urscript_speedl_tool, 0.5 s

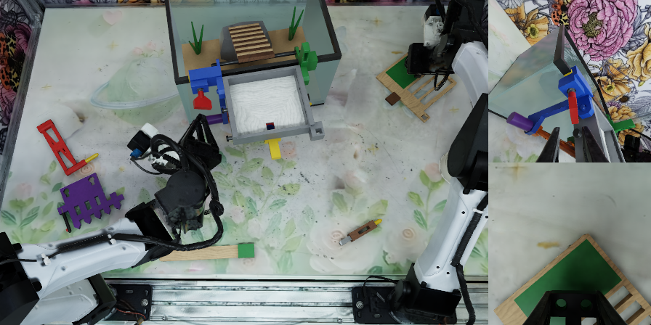R 408 808 552, 1 88 47, 100 1 -3, 42. L -95 653 316, 6 10 99, 52 -85 5, 23. Camera 844, -1 94 34, 100 2 0

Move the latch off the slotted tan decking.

speedl(in_tool([-0.002, 0.001, 0.003, -0.01, -0.01, 0.00]), a=5) # right
rq_move(255) # right
speedl(in_tool([0.000, 0.000, 0.000, 0.00, 0.00, 0.00]), a=5) # left
rq_move(191) # left
